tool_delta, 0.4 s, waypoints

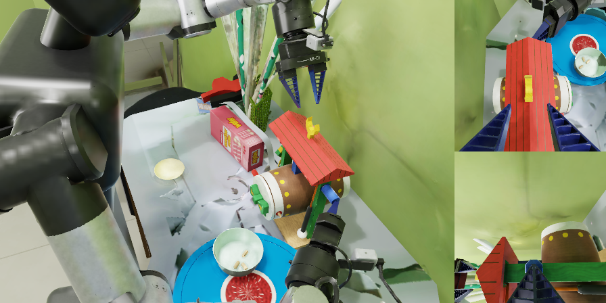R 248 638 532, 50 0 86, 1 100 0, 0. L 188 474 704, 22 78 -58, -94 1 -33, 46. Camera 851, 0 67 75, 100 0 0

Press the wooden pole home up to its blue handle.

R502498495500498500500 L500500500500500500499
